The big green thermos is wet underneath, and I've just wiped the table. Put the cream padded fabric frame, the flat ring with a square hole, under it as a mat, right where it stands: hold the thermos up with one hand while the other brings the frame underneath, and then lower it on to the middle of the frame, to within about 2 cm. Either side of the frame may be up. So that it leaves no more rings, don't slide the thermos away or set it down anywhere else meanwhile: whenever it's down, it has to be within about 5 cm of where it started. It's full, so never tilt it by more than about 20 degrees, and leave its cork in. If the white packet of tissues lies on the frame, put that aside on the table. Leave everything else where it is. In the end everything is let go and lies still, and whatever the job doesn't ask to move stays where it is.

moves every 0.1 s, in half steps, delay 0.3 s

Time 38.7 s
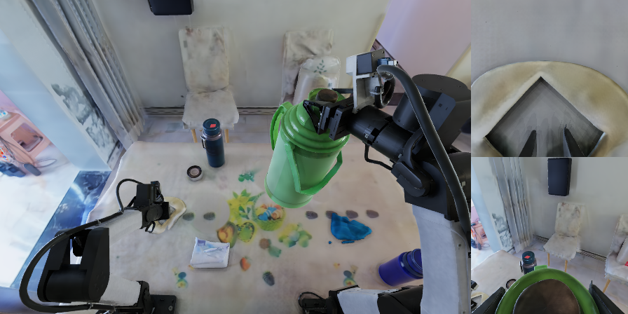C551 R541573345455513588589500546073 L419712349497587550599498511022

R501498494 L489520489493494507500
R501498494 L488520487493494507500
R501498494 L488520487493494507500
R499498494 L488520487493494507500
R501496494 L488520487491494507500
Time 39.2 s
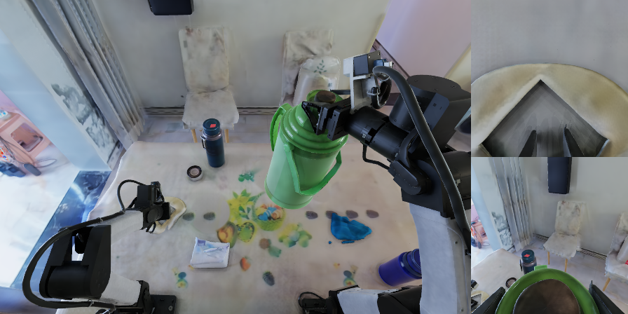C551 R541574346455514588589501546073 L419713350497586551599498511022

R501494492 L488520487491494505500
R501494494 L488518487492496503500
R501494494 L490518487492496503500
R502496496 L492518487492496503500
L492518487492496503500
